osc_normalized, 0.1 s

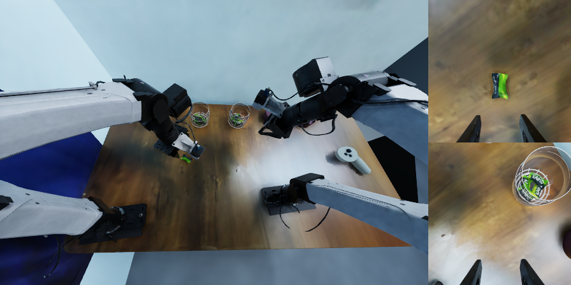R 226 -225 142, 26 33 -91, 77 -64 -1, 43. L 196 82 72, -13 -16 -98, -81 58 1, 43. Camera 6 7 520, 42 -11 -90, -12 -99 6

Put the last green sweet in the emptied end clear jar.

[-0.005, -0.001, -0.001, 0.001, 0.007, 0.007, 0.10, 0.018, -0.048, -0.081, -0.040, -0.046, 0.012, 0.06]
